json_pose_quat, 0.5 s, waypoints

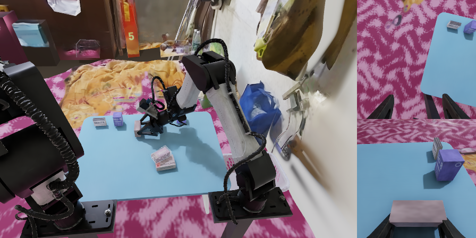R 389 78 27, -1 90 -44, 100 0 -2, 55. L 197 360 270, 43 11 -90, 25 -97 0, 64. Camera -255 11 649, 74 -10 -67, -10 -99 4
{"right": {"position": [0.389, 0.078, 0.027], "rotation": [0.379, -0.603, -0.598, -0.368], "gripper": 0.055}, "left": {"position": [0.197, 0.360, 0.270], "rotation": [0.030, -0.966, -0.125, -0.225], "gripper": 0.064}}

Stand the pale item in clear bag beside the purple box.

{"right": {"position": [0.389, 0.079, 0.030], "rotation": [0.384, -0.599, -0.598, -0.369], "gripper": 0.050}, "left": {"position": [0.197, 0.360, 0.271], "rotation": [0.031, -0.966, -0.124, -0.226]}}
